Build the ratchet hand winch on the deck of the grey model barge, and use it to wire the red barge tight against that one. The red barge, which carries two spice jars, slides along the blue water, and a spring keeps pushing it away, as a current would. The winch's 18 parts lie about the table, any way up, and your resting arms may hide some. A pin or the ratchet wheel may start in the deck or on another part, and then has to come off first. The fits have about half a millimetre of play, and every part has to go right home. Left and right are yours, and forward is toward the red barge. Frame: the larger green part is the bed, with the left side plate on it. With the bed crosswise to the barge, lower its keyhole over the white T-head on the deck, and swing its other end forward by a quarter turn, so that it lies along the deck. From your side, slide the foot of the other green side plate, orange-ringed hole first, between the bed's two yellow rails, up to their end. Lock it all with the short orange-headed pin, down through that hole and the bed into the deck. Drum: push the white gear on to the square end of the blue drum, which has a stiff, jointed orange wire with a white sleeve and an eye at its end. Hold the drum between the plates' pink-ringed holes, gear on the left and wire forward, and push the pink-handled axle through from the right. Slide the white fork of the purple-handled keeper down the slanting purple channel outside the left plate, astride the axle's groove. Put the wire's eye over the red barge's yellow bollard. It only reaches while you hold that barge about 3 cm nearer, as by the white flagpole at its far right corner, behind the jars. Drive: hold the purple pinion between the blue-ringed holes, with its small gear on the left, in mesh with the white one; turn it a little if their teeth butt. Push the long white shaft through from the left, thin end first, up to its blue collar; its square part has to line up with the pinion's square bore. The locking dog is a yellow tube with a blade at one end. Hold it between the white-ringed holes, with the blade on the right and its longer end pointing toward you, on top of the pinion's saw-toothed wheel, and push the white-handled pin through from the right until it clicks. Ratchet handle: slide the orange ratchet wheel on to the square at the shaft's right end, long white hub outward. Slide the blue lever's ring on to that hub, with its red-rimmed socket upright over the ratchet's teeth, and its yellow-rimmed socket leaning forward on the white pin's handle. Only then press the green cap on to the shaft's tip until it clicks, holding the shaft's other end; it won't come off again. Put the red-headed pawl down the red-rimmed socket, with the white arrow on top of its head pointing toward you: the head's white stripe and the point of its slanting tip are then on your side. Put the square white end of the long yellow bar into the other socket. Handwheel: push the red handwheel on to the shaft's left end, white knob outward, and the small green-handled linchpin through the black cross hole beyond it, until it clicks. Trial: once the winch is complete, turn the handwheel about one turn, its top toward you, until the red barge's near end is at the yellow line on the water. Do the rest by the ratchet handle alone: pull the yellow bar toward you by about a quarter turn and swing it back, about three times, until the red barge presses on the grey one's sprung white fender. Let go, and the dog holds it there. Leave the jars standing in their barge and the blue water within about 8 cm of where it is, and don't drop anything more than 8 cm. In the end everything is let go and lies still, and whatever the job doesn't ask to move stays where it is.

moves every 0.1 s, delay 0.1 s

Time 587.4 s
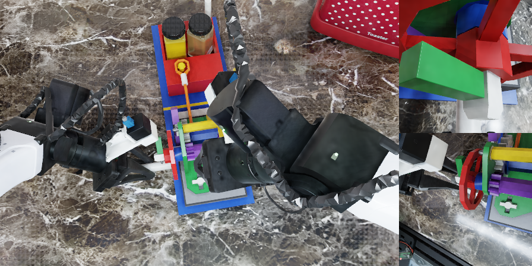C569 R503659296450584522585543530030 L478701307578563495516473405024

L500499500500500500495
L500499500500500500495
L500499500500500500495
L500499500500500500495
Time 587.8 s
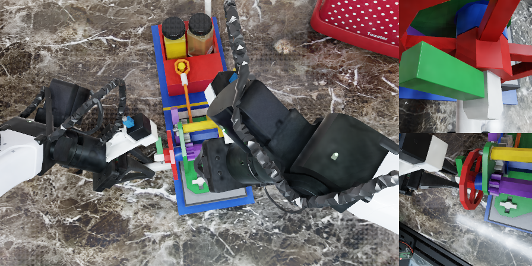C569 R503659296450584522585543530030 L478701307578563495516473405017

L500499500500500500495
L500499500500500500495
L500499500500500500495
L500499500500500500508
